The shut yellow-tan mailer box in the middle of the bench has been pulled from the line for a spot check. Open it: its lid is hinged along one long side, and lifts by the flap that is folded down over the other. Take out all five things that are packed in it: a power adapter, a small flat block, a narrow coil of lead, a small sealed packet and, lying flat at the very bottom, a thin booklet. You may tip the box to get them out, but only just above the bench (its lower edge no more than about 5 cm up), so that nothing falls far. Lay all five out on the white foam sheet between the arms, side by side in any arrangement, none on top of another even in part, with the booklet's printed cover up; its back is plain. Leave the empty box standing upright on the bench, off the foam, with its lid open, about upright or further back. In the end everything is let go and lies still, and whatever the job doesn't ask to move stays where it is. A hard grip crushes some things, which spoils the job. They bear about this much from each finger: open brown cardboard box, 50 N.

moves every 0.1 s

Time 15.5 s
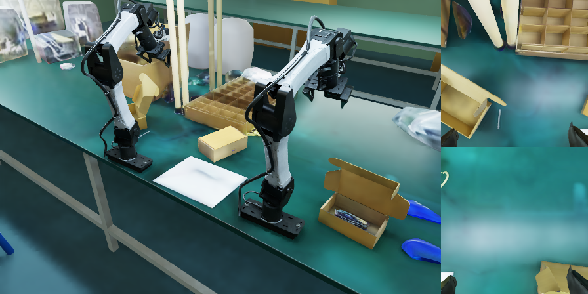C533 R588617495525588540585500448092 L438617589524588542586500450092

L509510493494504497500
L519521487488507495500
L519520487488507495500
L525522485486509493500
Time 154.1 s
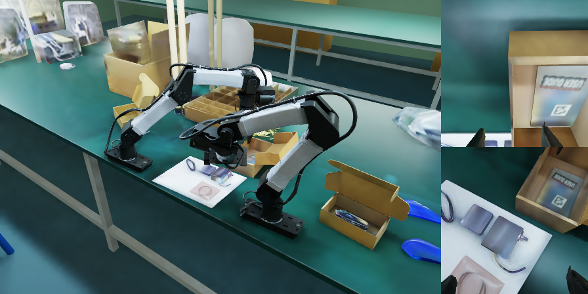C533 R506664483502572570600500497091 L524678534493599488585499447046

L498511500
L498510500
L497512500
L496512500
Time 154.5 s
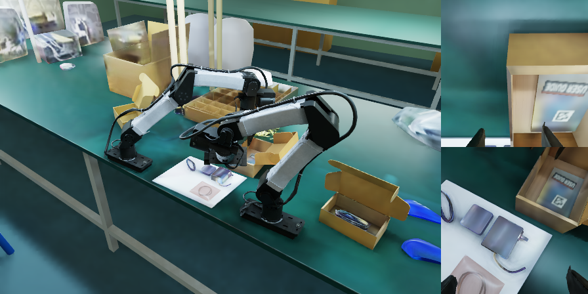C533 R506664483502572570600500497091 L524680534493599487585499448046

L496512500
L495511500
L495508500
L496505500
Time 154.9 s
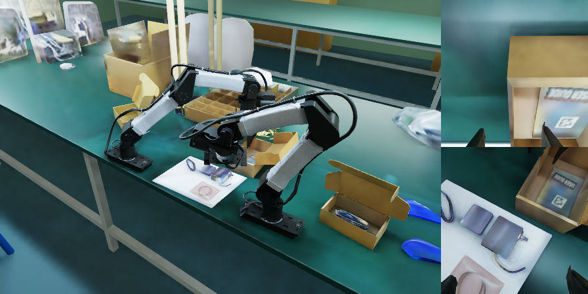C533 R506664483502572570600500497091 L524683534492599487585500448046

L497503500
L497503500
L497503500
L497503500
L497502500
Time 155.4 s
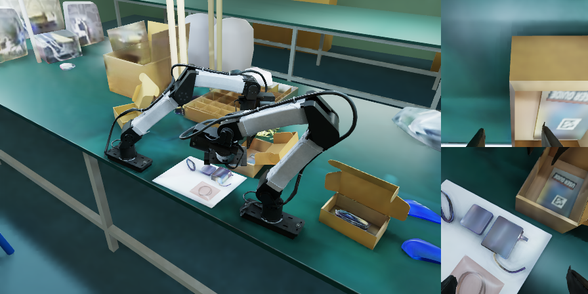C533 R506664483502572570600500497091 L523684534492599487585500448046

hold
hold
L500497501
L500497501
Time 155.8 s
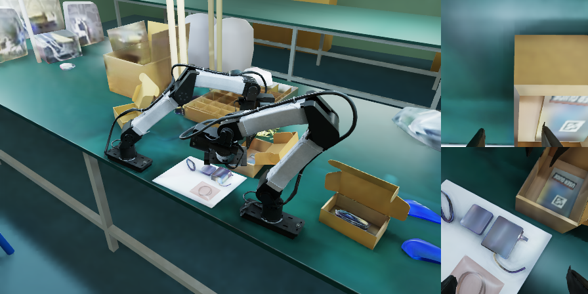C533 R506664483502572570600500497091 L523684534491599487585501448046

L500496501
L501496501
L501496501
L501496501
L501496501500500500460
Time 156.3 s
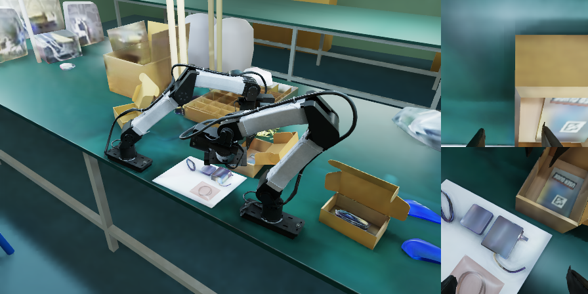C533 R506664483502572570600500497091 L523685534491599487585501448033

L501496501500500500460
L503496501500500499484
L502497501
L502498501
